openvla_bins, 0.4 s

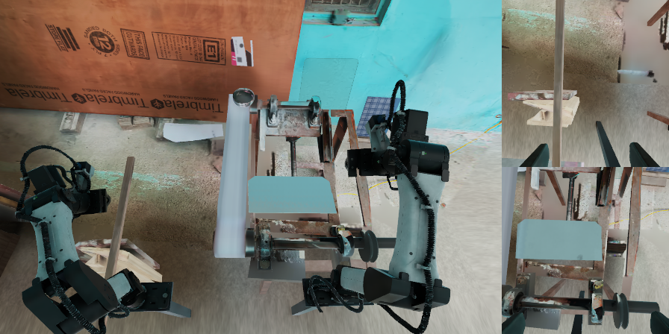R 308 -10 746, -4 2 100, 100 -4 4, 94. L -473 103 852, -4 6 100, 100 -7 4, 63. Camera 1804, 2 -51 -86

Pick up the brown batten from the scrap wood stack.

128 128 128 128 128 128 255 111 147 154 133 127 128 170
